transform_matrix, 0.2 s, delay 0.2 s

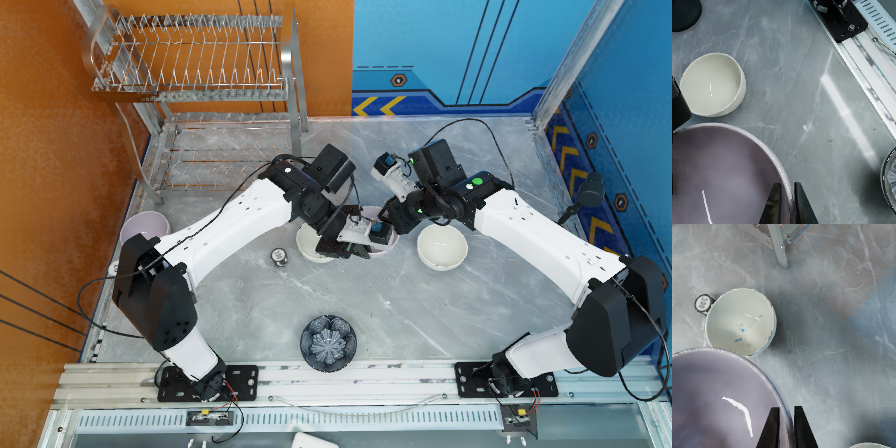R 301 -65 173, 33 51 -79, 70 -69 -15, 10. L 210 -18 180, -17 -61 -77, -90 41 -12, 8. Camera -134 35 862, 51 0 -86, -1 -100 -1
right matrix: 0.628 0.703 0.334 0.301 0.505 -0.694 0.513 -0.065 0.593 -0.154 -0.791 0.173; gripper: 0.010
left matrix: -0.394 -0.902 -0.174 0.210 -0.675 0.413 -0.612 -0.018 0.624 -0.124 -0.771 0.180; gripper: 0.008

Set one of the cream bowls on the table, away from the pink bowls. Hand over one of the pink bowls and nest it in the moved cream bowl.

right matrix: 0.578 0.752 0.315 0.299 0.551 -0.645 0.529 -0.063 0.602 -0.132 -0.788 0.175; gripper: 0.000
left matrix: -0.409 -0.894 -0.182 0.209 -0.671 0.430 -0.604 -0.016 0.619 -0.125 -0.776 0.180; gripper: 0.036
